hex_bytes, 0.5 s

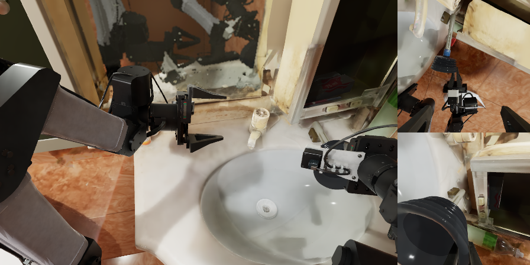R 301 393 306, 10 51 85, 5 -86 51, 11. L 41 369 372, 99 11 9, 5 -85 52, 85. Camera 543, 0 74 67, 100 0 0

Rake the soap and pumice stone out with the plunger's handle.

79C94D6FE6C0707823FFF800800800800800800126
